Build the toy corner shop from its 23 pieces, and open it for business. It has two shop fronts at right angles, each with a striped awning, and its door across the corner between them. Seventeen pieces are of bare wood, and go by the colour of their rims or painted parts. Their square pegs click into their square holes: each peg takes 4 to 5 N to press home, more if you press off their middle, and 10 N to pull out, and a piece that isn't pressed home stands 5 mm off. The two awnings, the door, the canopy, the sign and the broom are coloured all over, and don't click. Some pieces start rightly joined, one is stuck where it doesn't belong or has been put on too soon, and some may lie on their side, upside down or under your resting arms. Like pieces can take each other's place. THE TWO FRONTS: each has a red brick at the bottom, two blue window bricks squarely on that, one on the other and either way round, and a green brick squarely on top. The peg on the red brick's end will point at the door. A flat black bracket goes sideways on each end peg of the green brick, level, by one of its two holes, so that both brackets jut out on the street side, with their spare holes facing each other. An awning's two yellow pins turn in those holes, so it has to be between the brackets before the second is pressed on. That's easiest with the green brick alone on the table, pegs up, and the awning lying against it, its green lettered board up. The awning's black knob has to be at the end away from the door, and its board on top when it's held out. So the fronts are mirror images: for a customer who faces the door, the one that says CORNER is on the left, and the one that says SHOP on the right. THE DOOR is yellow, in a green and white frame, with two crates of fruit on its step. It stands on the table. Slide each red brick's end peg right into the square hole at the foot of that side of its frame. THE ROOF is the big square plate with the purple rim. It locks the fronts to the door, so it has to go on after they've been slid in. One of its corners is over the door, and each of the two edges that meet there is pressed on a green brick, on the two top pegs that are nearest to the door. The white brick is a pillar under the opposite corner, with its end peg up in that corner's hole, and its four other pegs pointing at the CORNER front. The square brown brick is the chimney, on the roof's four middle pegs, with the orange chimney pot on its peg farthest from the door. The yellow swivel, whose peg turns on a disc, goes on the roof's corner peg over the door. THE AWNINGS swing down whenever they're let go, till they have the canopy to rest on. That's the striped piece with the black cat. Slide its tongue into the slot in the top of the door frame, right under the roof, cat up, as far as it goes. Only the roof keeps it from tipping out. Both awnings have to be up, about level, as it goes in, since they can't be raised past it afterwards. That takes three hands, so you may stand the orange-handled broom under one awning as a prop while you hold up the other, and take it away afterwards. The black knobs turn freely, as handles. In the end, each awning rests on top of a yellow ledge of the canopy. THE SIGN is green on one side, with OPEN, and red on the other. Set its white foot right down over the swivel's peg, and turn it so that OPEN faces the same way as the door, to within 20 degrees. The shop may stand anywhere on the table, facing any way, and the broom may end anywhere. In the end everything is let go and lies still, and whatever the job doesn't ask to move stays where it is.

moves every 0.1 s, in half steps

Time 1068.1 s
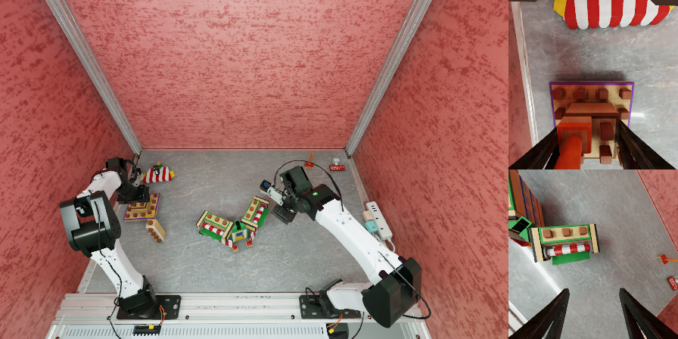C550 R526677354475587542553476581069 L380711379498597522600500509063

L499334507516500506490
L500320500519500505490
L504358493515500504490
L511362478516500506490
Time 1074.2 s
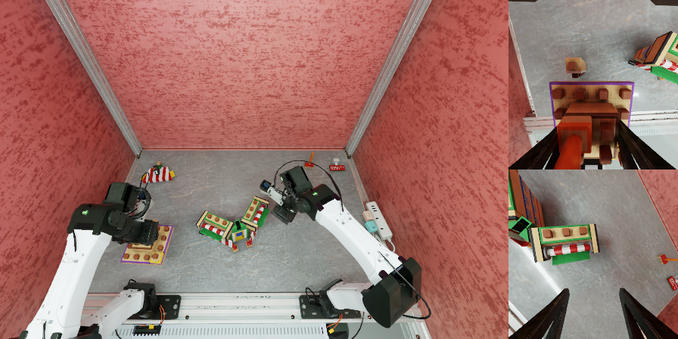C550 R526677354475587542553476581069 L417674323501597524600500495063

L502494501
hold
hold
hold
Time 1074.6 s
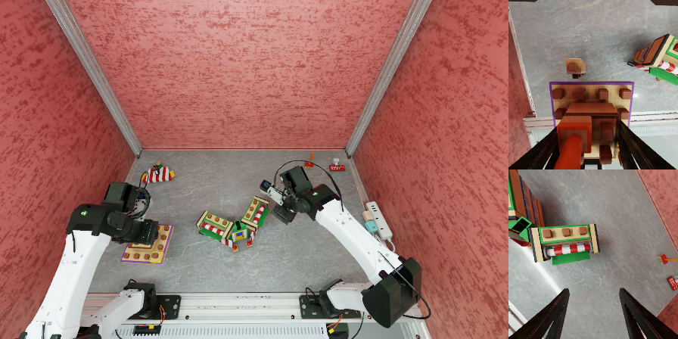C550 R526677354475587542553476581069 L417674323501597525600500495063

hold
L502498510
L503494518
L507494526
L507496532
L507498532
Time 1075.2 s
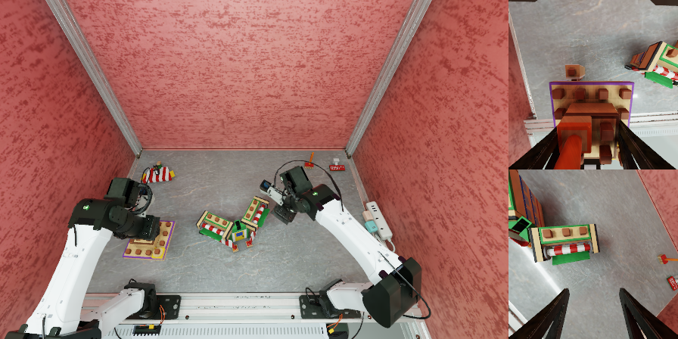C550 R526677354475587542553476581069 L419672326501597525600500495063

L504496532
L504502532
L504510532
L504520527
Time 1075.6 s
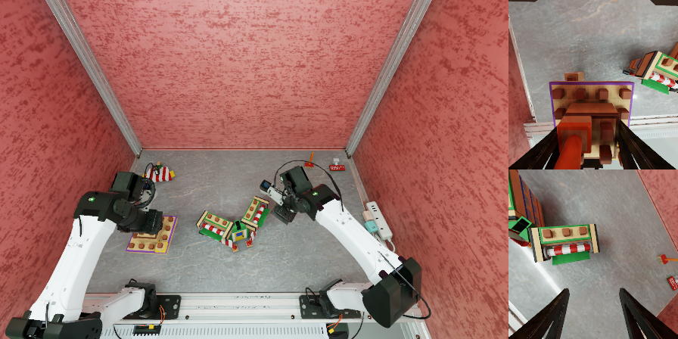C550 R526677354475587542553476581069 L420672331502597525600500495063

L501526521
L498530514
L498532506
L497532503
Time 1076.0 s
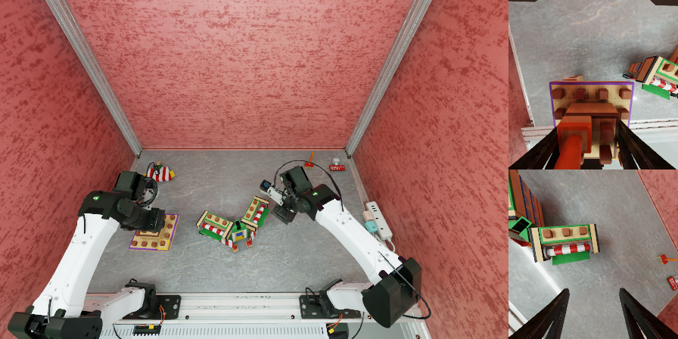C550 R526677354475587542553476581069 L420674333502596526600499495063

L497530503
L496526502
L497526500
L496526499
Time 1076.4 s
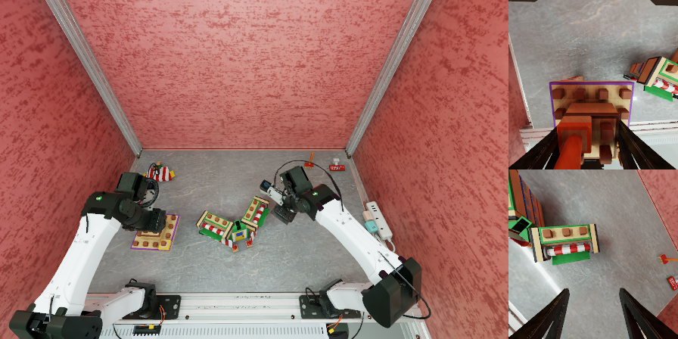C550 R526677354475587542553476581069 L420676333502597526600499495063

L497526497
L497520497
L497514497
L495514496
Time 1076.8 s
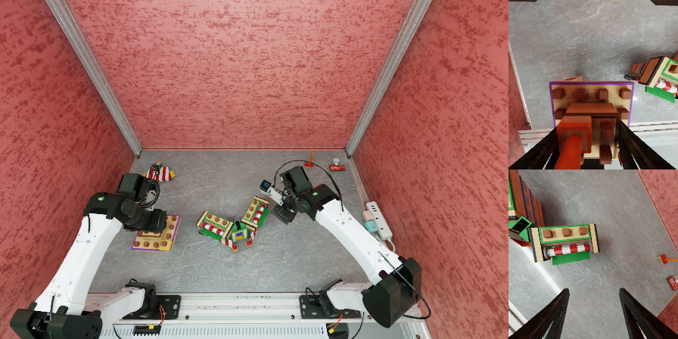C550 R526677354475587542553476581069 L420677334502597526600499495063

L495514496
L495514496
L497514495
L495514493
L495514493
L494514495
L494514495
L495514493
L495514493
L495514493
L494514495
L495514493
L495512496
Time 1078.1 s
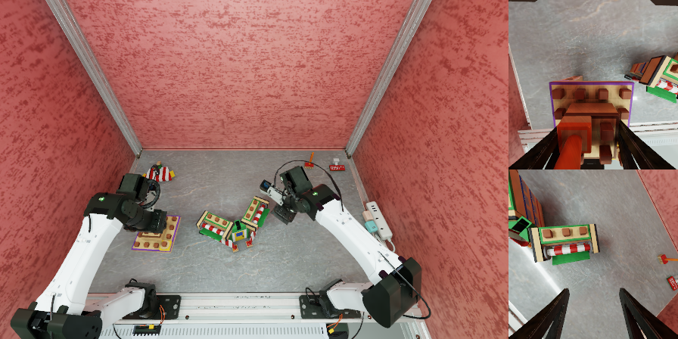C550 R526677354475587542553476581069 L420678333502597525600499495063

L495510496
L495508496
L495508496
L495508496
L495508496
L495508496
L497508497
L498504499
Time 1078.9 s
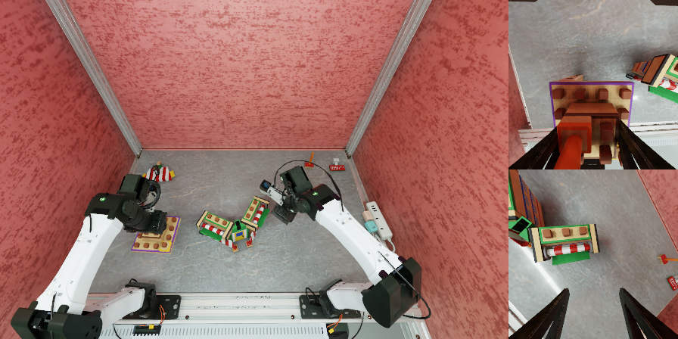C550 R526677354475587542553476581069 L420679333501597524600500495063

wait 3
L500502500
L498504499
L498504499
L498504499
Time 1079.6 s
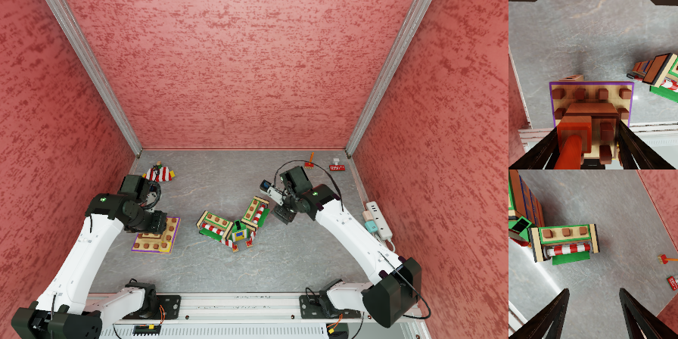C550 R526677354475587542553476581069 L420679333501597524600500495063

L500504500
L500504500
hold
hold
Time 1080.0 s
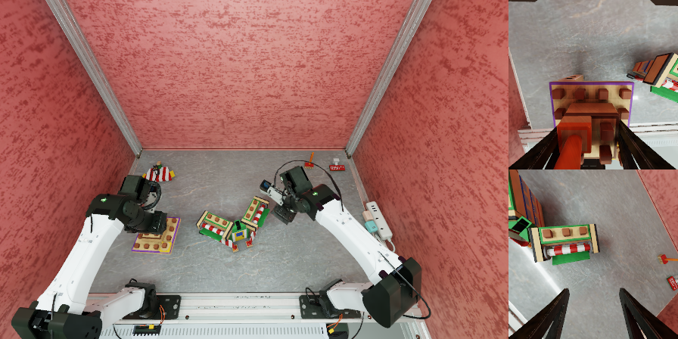C550 R526677354475587542553476581069 L420680333501597524600500495063

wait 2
L501504498
L501506498
L500506500
L500504500
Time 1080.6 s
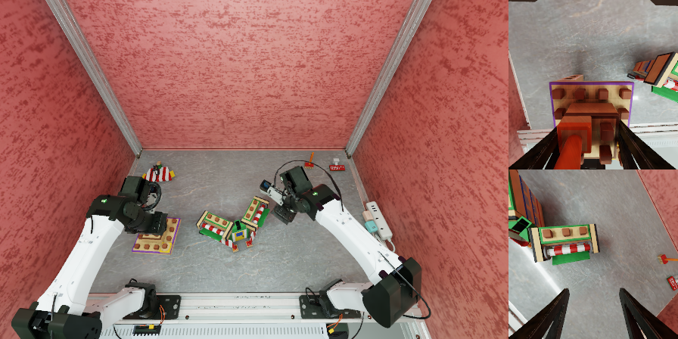C550 R526677354475587542553476581069 L420680333501597524600500495063

L500504500
L500504500
L500504500
L500504500
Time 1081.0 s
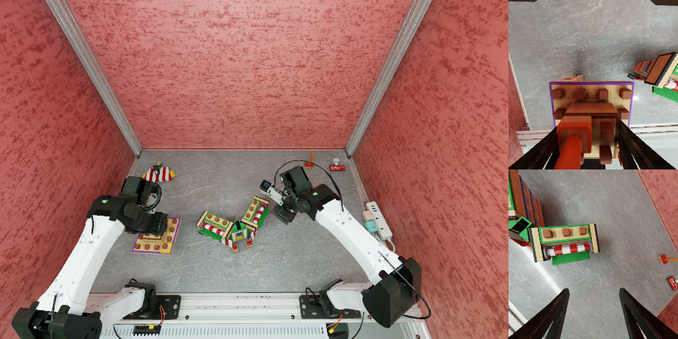C550 R526677354475587542553476581069 L420681333501597525600500495063

L500506500
L500508500
L500506500
L500504497
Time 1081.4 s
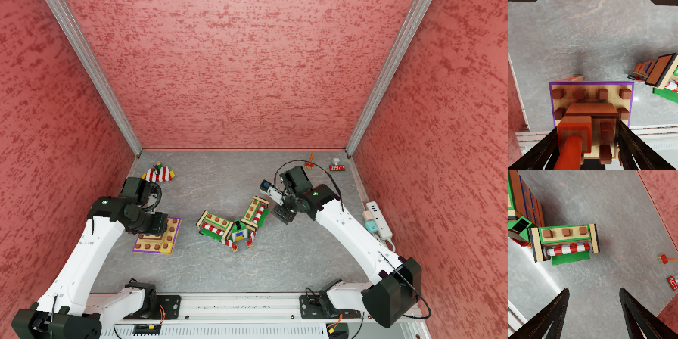C550 R526677354475587542553476581069 L420681333501597526600500495063

L500504497
L500504497
L500504497
L500504497
L500504497
L500504497
L501504496
L501504496
L501504496
L500504497
L500504497
L503514487491500498490
L504524477486500498490
L506532468480500496490
L508534460475498495490
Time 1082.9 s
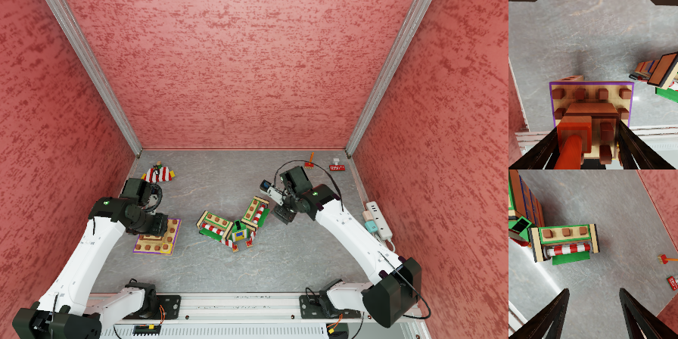C550 R526677354475587542553476581069 L420683333501597525600501495063

L509534455471498494490
L509538445467498493490
L509538445467498493490
L511538446467498493490
L511538446467500493490
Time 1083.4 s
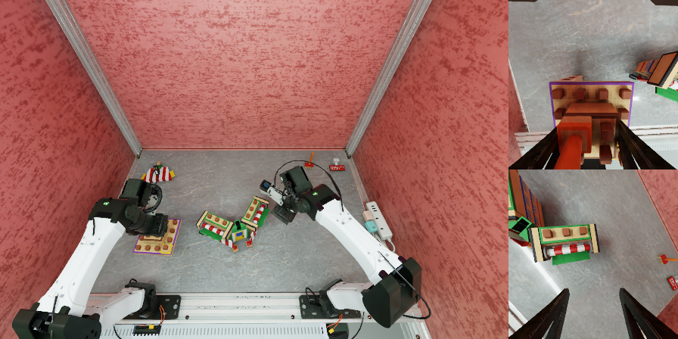C550 R526677354475587542553476581069 L420683333501597525600500495063

L509538448467498493490
L506528461475498495490
L505518478484500497490
L502508491493500499490
L499498504502500501490
L499498504
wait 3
R524494512500508500500 L500470503506498499490
R546490526500518500500 L501440506513498497490
R545488524500518500500 L502436507514498499490
R556484526500520500500 L504428532517496498490
R562480528500522500500 L507432548515494497490
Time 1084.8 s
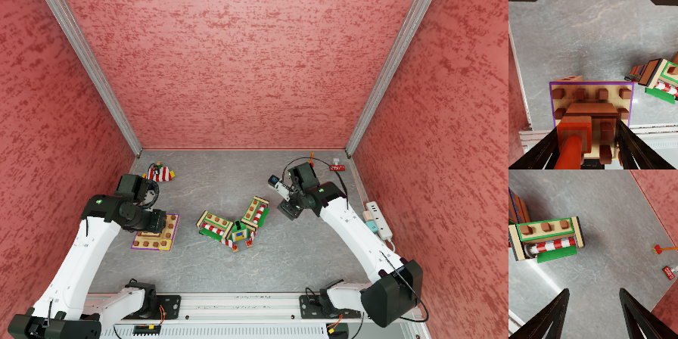C550 R534676358479587545561475575069 L420675335501596529600500496063

R571480530500526500500 L508432559514492499490
R574480527500526500500 L513446576513488497490
R571484520499526502500 L513460584510486498490
R574488520497526500500 L514470592507486498490
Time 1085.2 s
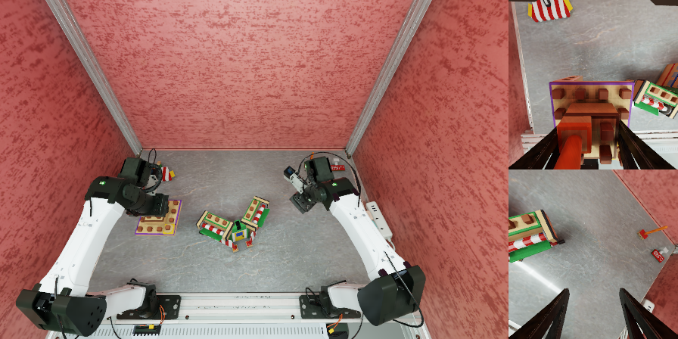C550 R547673362487586549573475564069 L422669345501595531600499500063

R551490514497518500500 L509476570508488499490
R549492510497516500500 L511472574513488497490
R555494509497518500500 L512466580513486497490
R569494508497524500500 L515462598513486497490
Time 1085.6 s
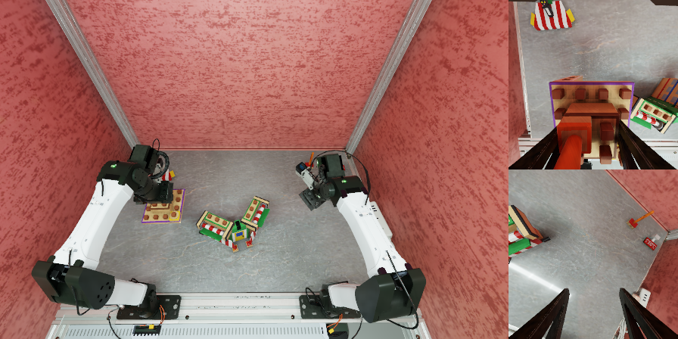C550 R556672364493586550580475555069 L424668356500595531600499505063

R552494507497518500500 L511472577511488499490
R540502505499512502500 L516476571510490498490
R536510504499512502500 L521472572510490498490
R541516503499514502500 L530466590511490499490
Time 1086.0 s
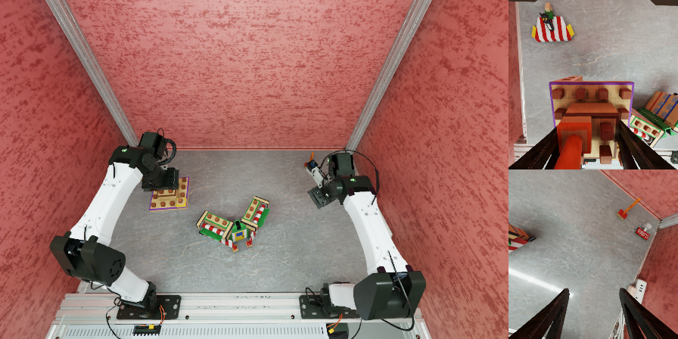C550 R564672365498586550585475547069 L427666368499595532600498509063

R529516503499510502500 L522474568511492499490
R514524502 L539480543506498499490
R503526503 L558480525506506499490
R502532501 L578474528507510498490
